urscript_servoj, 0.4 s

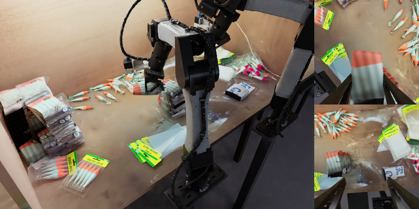R joints 25 89 94 -75 11 27, 319 -112 248, 40 -2 -92, -6 -100 0, 89. L joints -19 105 95 -77 -19 -76, 353 164 168, 17 29 -94, 84 -55 -2, 62. Camera -257 588 705, 61 -47 -65, -61 -79 -1
servoj([0.4441, 1.5516, 1.6486, -1.3025, 0.1913, 0.4711]) # right
rq_move(13) # right
servoj([-0.3392, 1.8295, 1.6665, -1.3412, -0.3394, -1.3178]) # left
rq_move(86) # left

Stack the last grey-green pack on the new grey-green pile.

servoj([0.3428, 1.4513, 1.6119, -1.3338, 0.1451, 0.3298]) # right
rq_move(12) # right
servoj([-0.5144, 1.6895, 1.5169, -1.1722, -0.2635, -0.8384]) # left
rq_move(116) # left
